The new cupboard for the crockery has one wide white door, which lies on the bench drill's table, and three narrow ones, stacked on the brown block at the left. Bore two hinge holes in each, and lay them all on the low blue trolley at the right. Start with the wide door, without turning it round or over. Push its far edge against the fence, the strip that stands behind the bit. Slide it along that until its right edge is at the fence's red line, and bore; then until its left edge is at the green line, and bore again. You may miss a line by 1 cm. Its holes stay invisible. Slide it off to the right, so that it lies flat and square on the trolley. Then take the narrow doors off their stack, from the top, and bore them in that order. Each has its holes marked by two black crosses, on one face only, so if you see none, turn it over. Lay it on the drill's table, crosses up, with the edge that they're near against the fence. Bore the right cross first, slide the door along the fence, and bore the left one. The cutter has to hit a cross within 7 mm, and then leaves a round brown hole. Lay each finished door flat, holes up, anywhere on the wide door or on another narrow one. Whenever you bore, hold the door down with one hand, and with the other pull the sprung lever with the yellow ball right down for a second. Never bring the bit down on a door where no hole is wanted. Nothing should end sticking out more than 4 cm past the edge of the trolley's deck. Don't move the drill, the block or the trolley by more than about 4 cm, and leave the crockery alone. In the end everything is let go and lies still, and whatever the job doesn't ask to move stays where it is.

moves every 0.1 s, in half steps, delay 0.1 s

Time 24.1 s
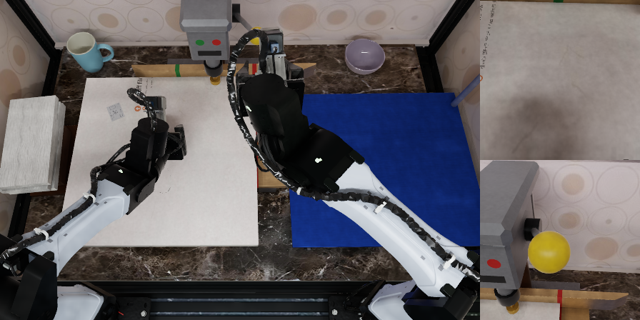C568 R512636348492527596600499508062 L459699349507559580600492497060

R499494498
hold
hold
hold
hold
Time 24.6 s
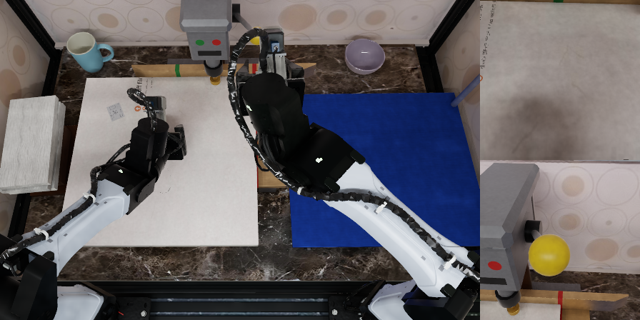C568 R512636348492527596600499508062 L459699349507559580600492497060

hold
R499500514
R496500529
R493500549
R494502562
R500500570 L503498503502500499500
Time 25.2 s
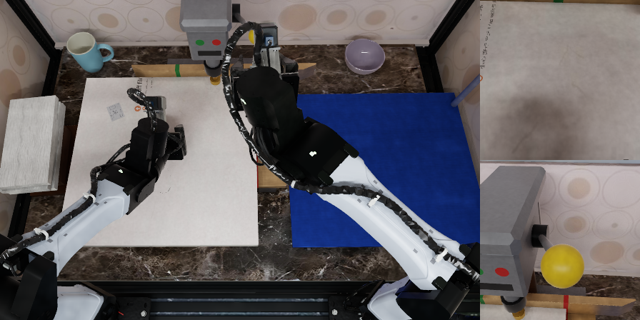C568 R509635352491527596600500509062 L459699349507559580600492497060

R501498571502500499500 L504494505504502499500
R501496558 L506490513507502497500
R499498547 L510488522512504496500
R503498529 L512492531515504493500
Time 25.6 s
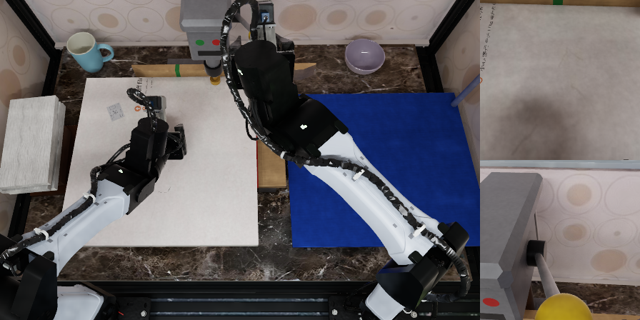C568 R508636362492527596600499509062 L459699350508558581600491497060

R505498516 L513500538515506493500
R508498509 L511514542512506496500
R510498510 L512520540509506495500
R510498510 L511518532507506497500
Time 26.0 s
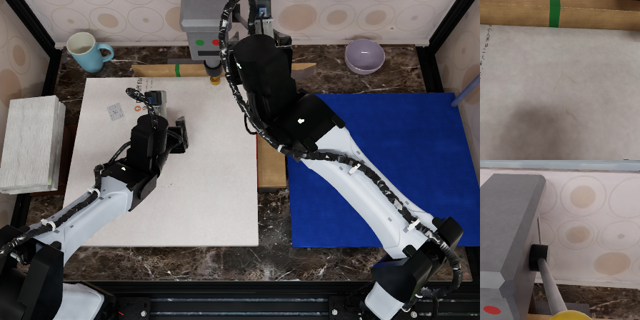C568 R507636364491527596600499510062 L460699355509553584599489496060

R510498510 L511514527506506498500
R509498508502502499460 L508506519506506498500
R504498505503502500460 L507502515504506499500
R500498503503500500460 L506500511504506499500
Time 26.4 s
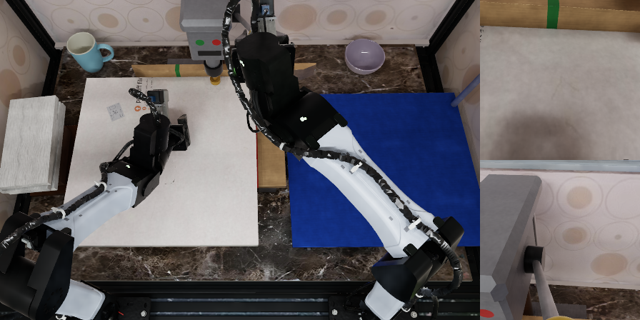C568 R509636364491527596600499510037 L460701357510551585599488496060

R504498502502502499470 L506502508502506499500
R504498502502502499470 L506504508
R504498502502502499470 L505506506
R504498502 L505504506
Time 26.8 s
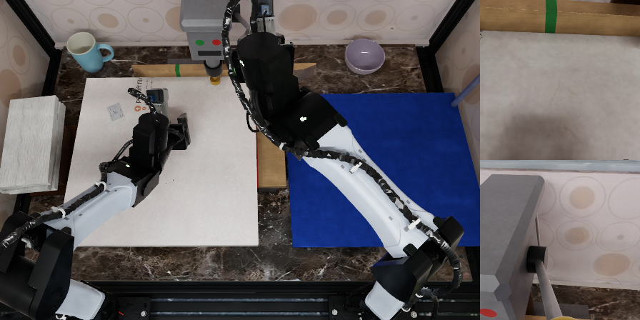C568 R508636364490527596599499510032 L461701358511551586599488495060

R504498502 L505502503
R504498502 L503500503
R504498502
R504500502
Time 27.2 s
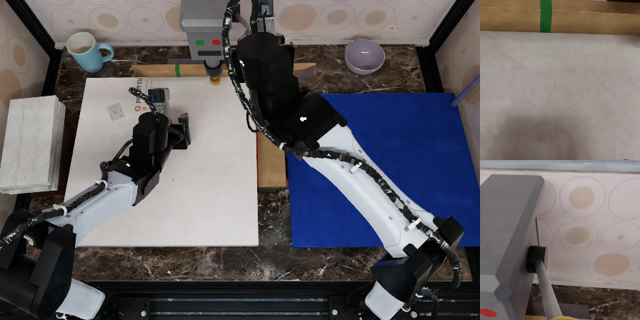C568 R508636364490527596599499510032 L461701358512550585599487493060

R504498502
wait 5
L497520493497498503500
L493542488491498505500
R503534485506502501490 L493552488491498505500
R503568469510502500490 L491560486494498505500
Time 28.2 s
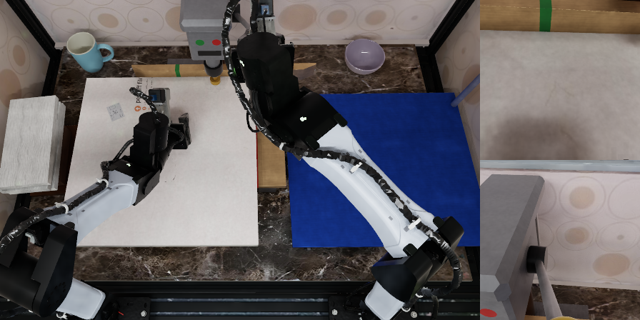C568 R508636364490526596599499510032 L461702359512551585599488493060

R503608462513502500490 L491562486495498504500
R503636462510502500490 L491558486
R501650473506502501490 L492562483491498505500
R501658486503502500490 L490566478487498506500
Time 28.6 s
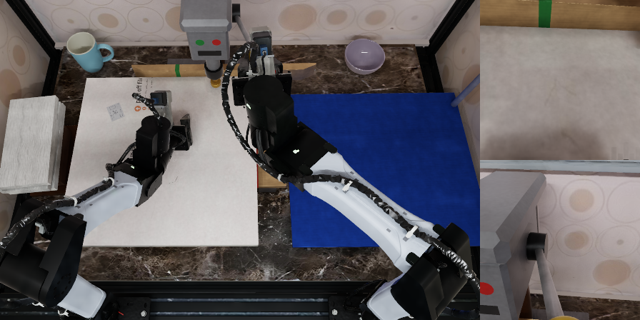C568 R508647360490512599599497510032 L462705360513548587599487493060

R502648493498502501490 L489570473484498505500
R502646499494502502490 L488574469482498507500
R503648503487502500490 L488578469479498506500
R502660506480502501490 L488582466478500508500
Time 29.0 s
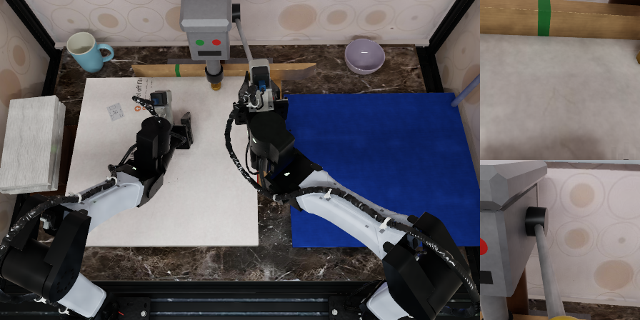C568 R508658359490501600599496510032 L462705362513544589599487493060

R502668506474502500490 L488586466476500509500
R502678509472500500490 L488590463474500509500
R502680506469500500490 L487594462474500509500
R501682504466500499490 L486598460471500508500
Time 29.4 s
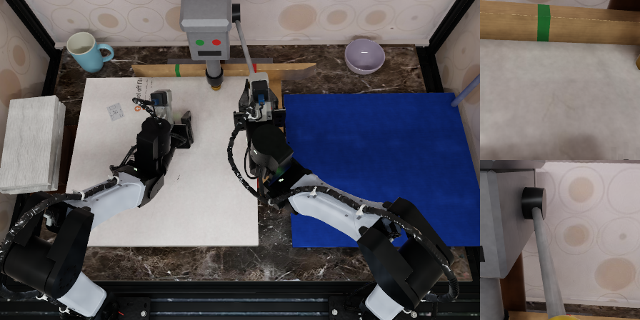C568 R508667360491495599600497509032 L462705362513542590599486492060

R502680499465498498490 L487602459471500508500
R502690499459498497490 L486606457469500510500
R502700499454498494490 L485610456468500511500
R502708499450498492490 L483614454465500511500
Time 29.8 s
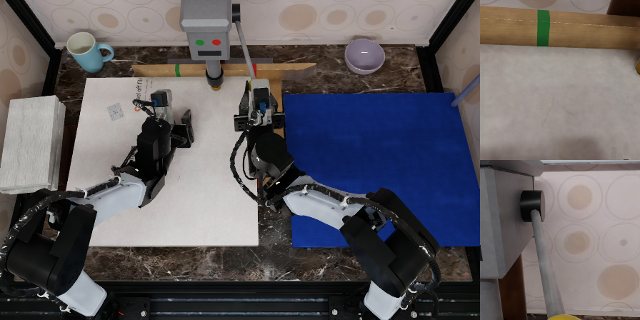C568 R508668360492487599600500508032 L462705363513539591599486492060

R502706499446498490490 L485618453465500511500
R503706497443498487490 L485622453464498509500
R503706497440498487490 L484618451462498507500
R502708499440498487490 L484616449461500509500
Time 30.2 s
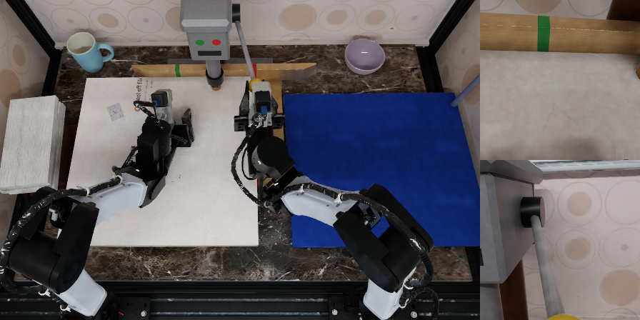C568 R508668360492483598600502509032 L462704364512537592599487492060

R502708499439498485490 L486614447458500508500
R502708499439498485490 L486610447458500508500
R502708499439498485490 L486606447458500508500
R503708497439498485490 L486602447458500508500
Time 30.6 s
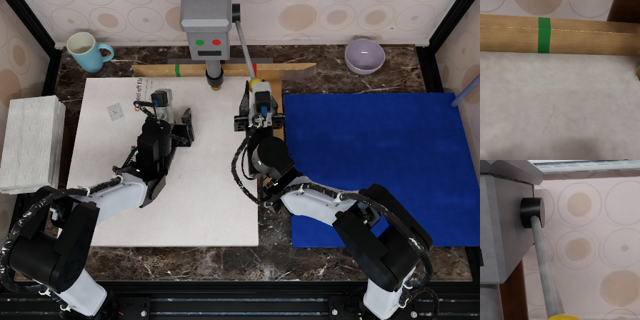C568 R508668360492482598600502509032 L462704364512537592599487492060

R502708499439498485490 L486598447458500508500
R502708499439498485490 L486594447459500507500
R503640487439498485490 L486590447459500507500
R502572477439498485490 L486584447461500509500
R503518475436498485490 L485580450462500507500
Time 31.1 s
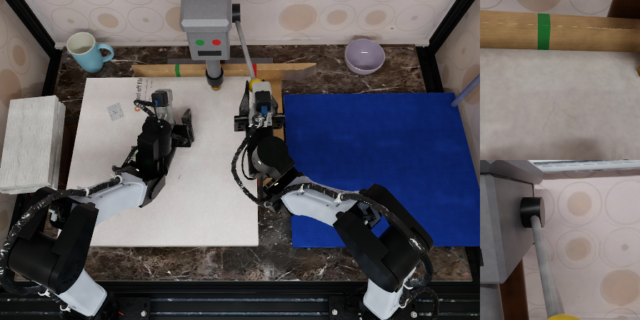C568 R508668360492485599600502509032 L462705364512539591599488492060

R504472473443498484490 L485574453464500506500
R504440479448498483490 L483572444456500510500
R503416485453498484490 L480570434449500513500
R503414500456498484490 L479536427450502512516
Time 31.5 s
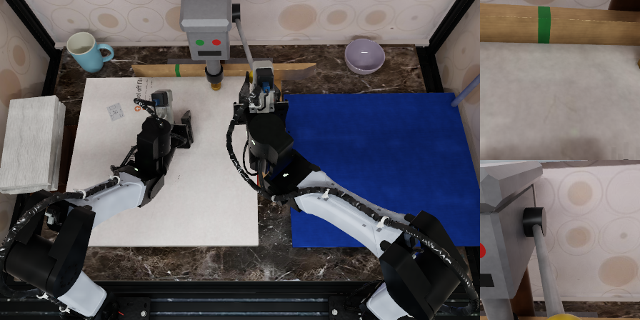C568 R508655359492503600600504508032 L462705362512543590599489492060

R502424512457496486490 L478502422454504507516
R503450516460494486490 L457468409459504497509
R502464519466494486490 L436432405467504488500
R502486509471494487490 L408444389469500481500
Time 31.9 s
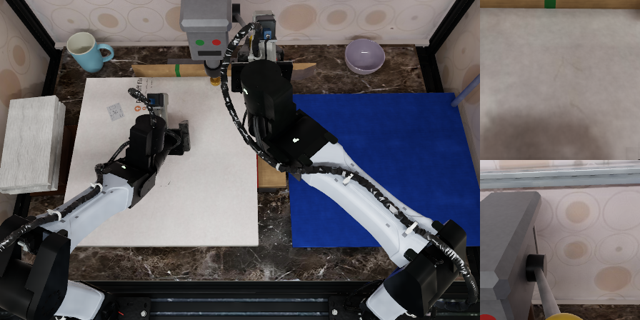C568 R508637364493514599600503507032 L458701354513557581599489492075

R501498504474492487490 L394474375464500478500
R501498504484492490490 L391514359458502477500
R500498503491492492490 L395546348450506476500
R500496503495492494490 L402550345450510476500
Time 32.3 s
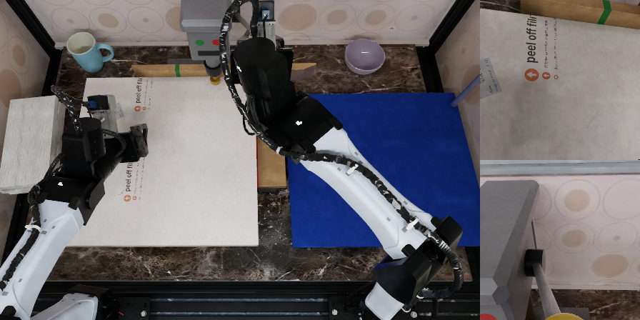C568 R508636364493524597600502506032 L436688340514560579597477500075

R503496503497494493490 L411540348454512475500
R500496503497494493490 L397520373468506480500
R500496503497494493490 L385494400483500483500
R500496503498494494490 L405526425489498483500
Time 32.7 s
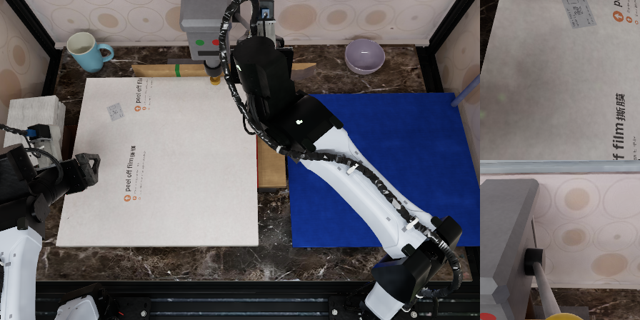C568 R508636364493525597600502506032 L411690322513570570594470513075

R501496502498494494490 L438576439489498483500
R500496503498494494490 L502620449482508478500
R500496503498494494490 L539630456481512477500
R500496503499494496490 L543582473489512483500
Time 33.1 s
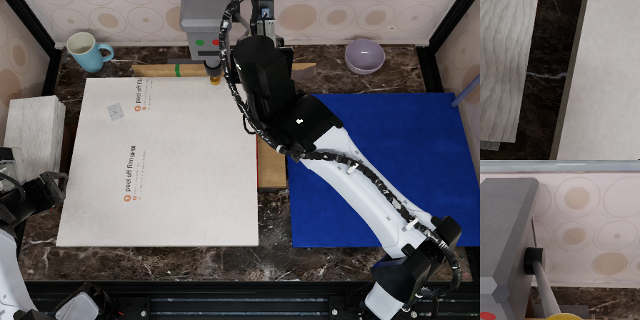C568 R508636364493526596600501506032 L397700314512574566591465522075

R500496503501494494490 L531538488497510490500
R500496503501494494490 L522512495502506493500
R500496503501494494490 L522510492501506492500
R500496503501494494490 L525512490498506491500
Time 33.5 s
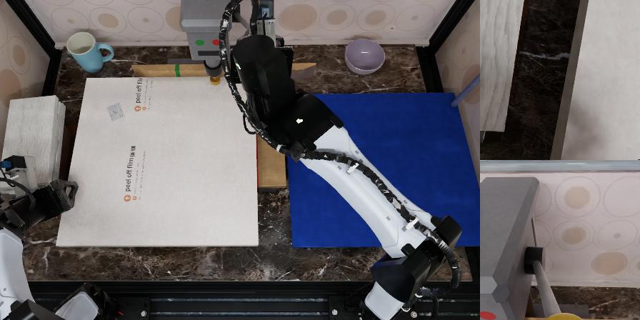C568 R508636364493526596600501507032 L399705312515575565591464520075

R500496503501494494490 L526514487497506490500
R500496503501494494490 L523514487497504490500
R500496503501494494490 L518510491497502493500
R500496503501494494490 L514506491
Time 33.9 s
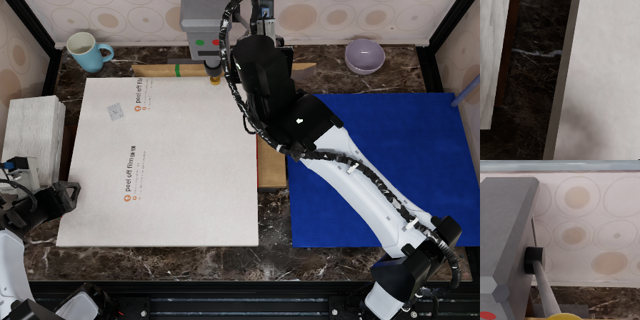C568 R508636364493526596600501507032 L401706312518574564591462519075

R500496503501494494490 L506502495
R500496503501494494490 L503500497
R500496503501494494490
R500496503501494494490
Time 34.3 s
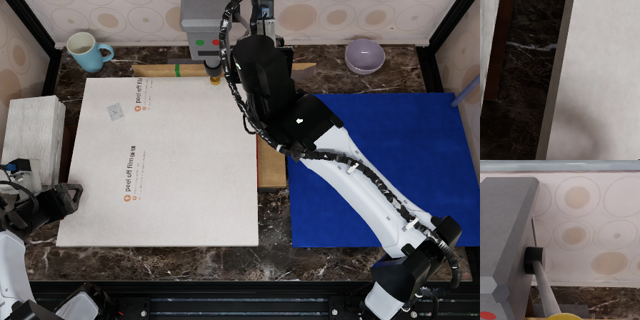C568 R508636364493526596600501507032 L402707311519575564590461519075

R501496502501494494490
R500496503501494494490 L518500501
R500496503501494494490 L537500501
R500496503501494494490 L548500502
R500496503501494494490 L541500503
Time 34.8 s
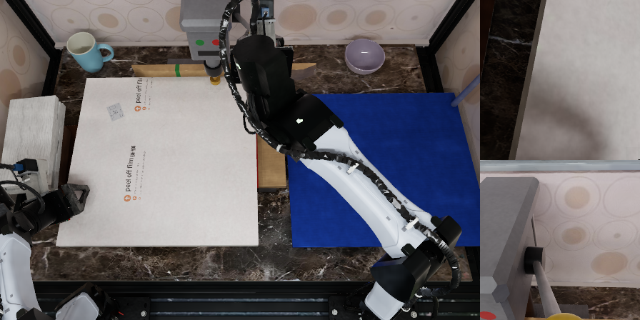C568 R508636364493526596600501507032 L407707311521574563590460517075

R500496503501494494490 L535500508499494498500
R500496503501494494490 L542498507499498493500
R500496503501494494490 L547498511500502487500
R500496503501494494490 L553496511501504486500
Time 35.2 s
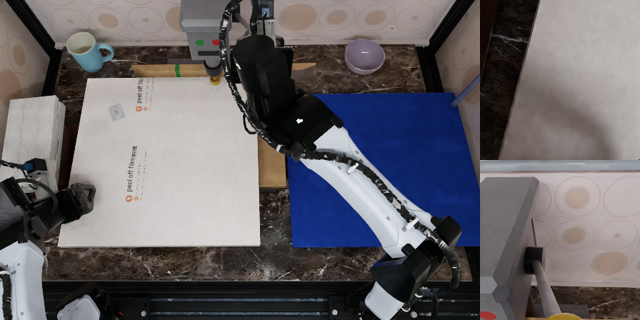C568 R508636364493526596600501507032 L409707311513577563592467521076

R500496503501494494490 L557496513503506485500
R500496503501494494490 L558496515505506483500
R500496503501494494490 L558494515505506483500
R500496503501494494490 L557494516505506483500
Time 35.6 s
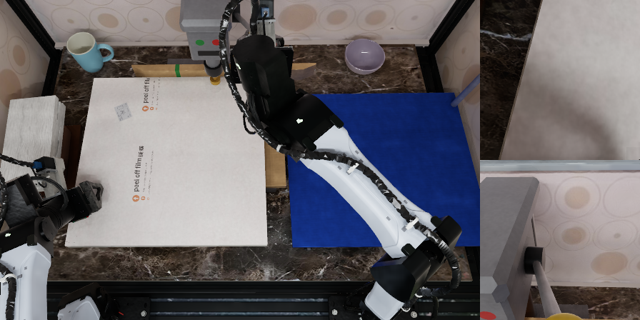C568 R508636364493526596600501507032 L413708312512577562592468522076

R500496503501494494490 L559492516505506483500
R500496503501494494490 L561492518506506485500
R500496503501494494490 L564490518506506485500
R500496503501494494490 L563490521507506484500
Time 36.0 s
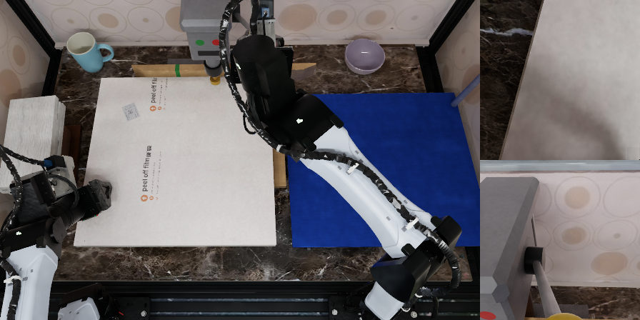C568 R508636364493526596600501507032 L418708313512578561592468523076

R500496503501494494490 L562488522507506484500
R500496503501494494490 L557486523509506485500
R500496503501494494490 L556486522509506485500
R500496503501494494490 L556484522510506487500
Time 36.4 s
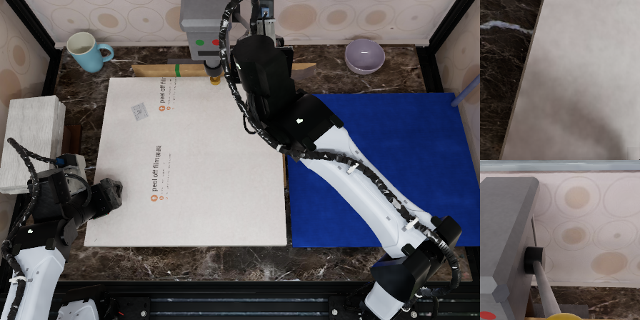C568 R508636364493526596600501507032 L424709313513579560592467523076

R500496503501494494490 L496482514514506489500
R500496503501494494490 L435478509520508489500
R500496503501494494490 L426476542534510498484
R500496503501494494490 L445480575547516513484
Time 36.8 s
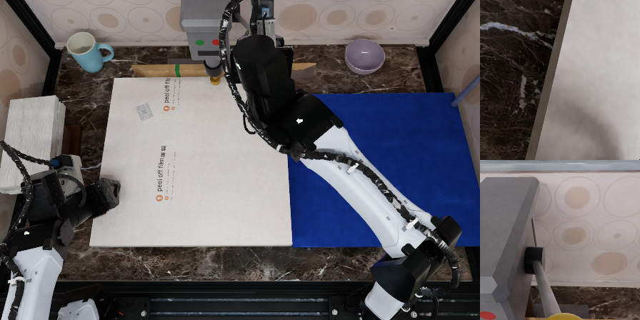C568 R508636364493526596600501507032 L419708314515576564589462525073

R500496503501494494490 L490482618557526529491
R500496503501494494490 L492480646565522535500
R500496503501494494490 L505472624555514533500
R500496503501494494490 L511474586539504525500
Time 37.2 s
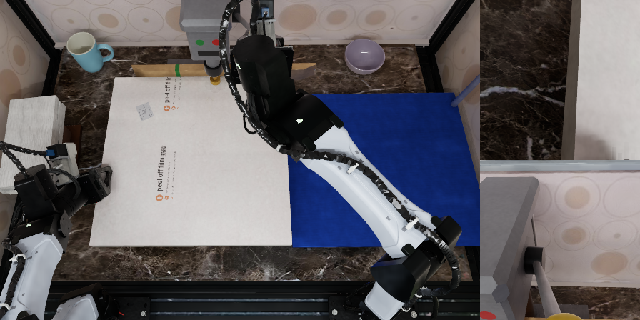C568 R508636364493526596600501507032 L417709327519562576593464507061

R500496503501494494490 L520482543522496518500
R500496503501494494490 L516484526514492511500
R500496503501494494490 L509486521511488507500
R500496503501494494490 L504486517508488507500
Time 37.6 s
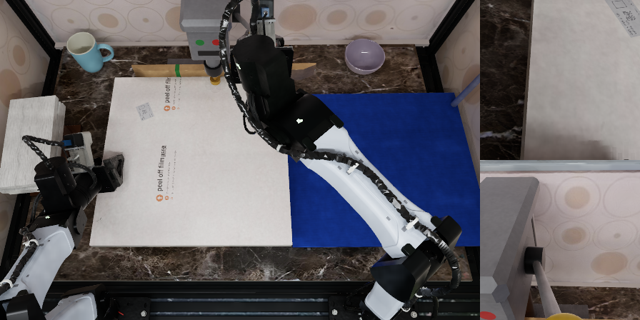C568 R508636364493526596600501507032 L424709333519556580595469499061

R500496503501494494490 L504486515508488507500
R500496503501494494490 L509486514508490507500
R500496503501494494490 L516486513509494505500
R500496503501494494490 L524488511508498504500
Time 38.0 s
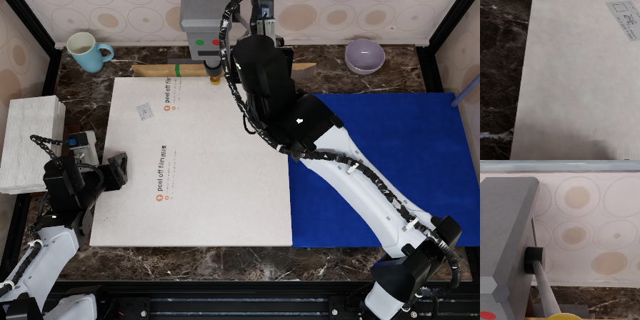C568 R508636364493526596600501507032 L425708334514557581596471504061

R500496503499494496490 L533488512508500501500
R500496503501494494490 L540488511507504499500
R500496503501494494490 L547488511509508498500
R500496503501494494490 L554490510507510497500
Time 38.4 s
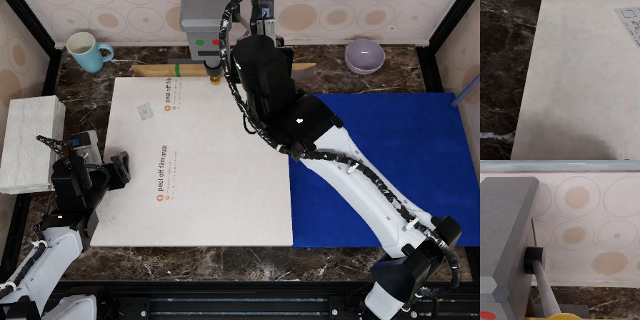C568 R508636364493526596600501507032 L425708335507557582596474509061

R500496503501494494490 L560490508506512495500
R500496503501494494490 L563490508506514495500
R500496503501494494490 L569490509505514493500
R500496503501494494490 L570490510507512492500
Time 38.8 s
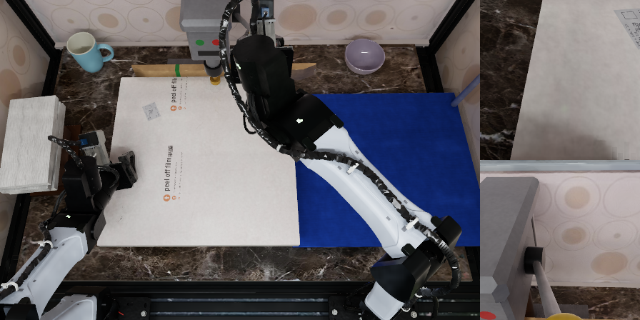C568 R508636364493526596600501507032 L430708335506556582597476509061

R500496503501494494490 L573490510507512492500
R500496503499494496490 L573490510505512491500
R500496503501494494490 L573490510504512492500
R500496503501494494490 L573490510504510492500
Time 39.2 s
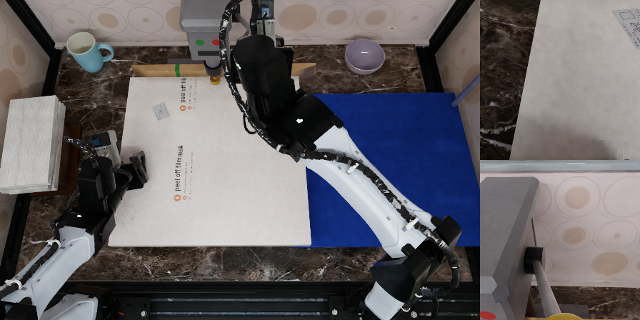C568 R508636364493526596600501507032 L436708335507555583597476508061

R500496503501494494490 L574490512504510492500
R500496503499494496490 L576490511504512492500
R500496503499494496490 L574490512502512490500
R500496503501494494490 L574490512502512490500
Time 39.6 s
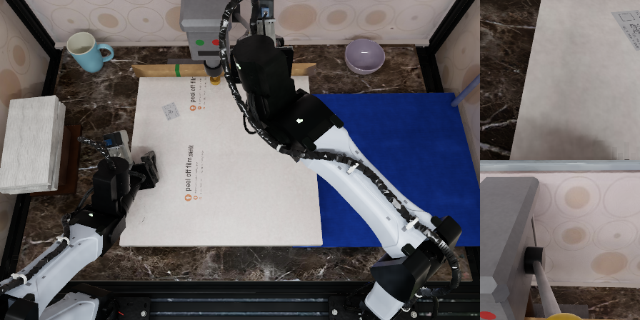C568 R508636364493526596600501507032 L442708335506555583597476508061

R500496503501494494490 L578490511502512490500
R500496503501494494490 L580492510501512492500
R500496503499494496490 L584490509501514492500
R500496503499494496490 L583490510501514492500
